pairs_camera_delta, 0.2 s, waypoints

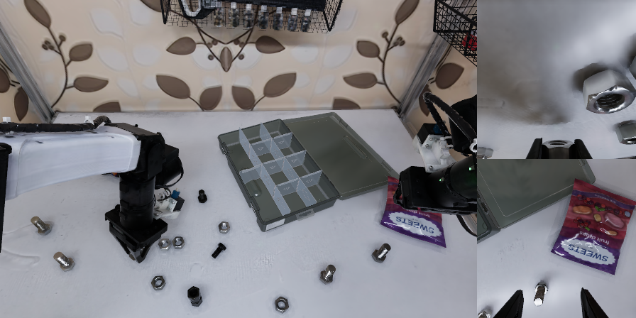R 322 74 516, 4 32 95, 99 8 -7, 50. L -206 186 563, -20 85 48, 82 42 -39, 26. Camera 571, 0 -68 -74

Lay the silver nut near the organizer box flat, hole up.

R: position x=+0 y=+0 z=+0 rotation rx=-0.1 ry=+0.0 rz=+0.0 grip=-1 | L: position x=-3 y=+2 z=-5 rotation rx=-1.0 ry=-0.6 rz=+0.5 grip=-12
